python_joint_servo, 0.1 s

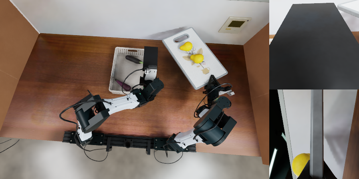R joints -43 103 30 75 -41 93, 377 -446 194, 100 -3 3, 3 2 -100, 10. L joints -56 112 71 13 -52 -22, 394 -91 190, 95 -1 -30, -1 -100 0, 21. Camera 6 -33 945, 33 2 -94, 7 -100 0
right.servo_j([-0.756, 1.796, 0.531, 1.309, -0.716, 1.628])
right.gripper.move(0.010)
left.servo_j([-0.980, 1.957, 1.246, 0.233, -0.909, -0.381])
left.gripper.move(0.021)

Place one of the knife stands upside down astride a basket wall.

right.gripper.move(0.000)
left.servo_j([-0.977, 1.991, 1.234, 0.266, -0.899, -0.400])
left.gripper.move(0.000)
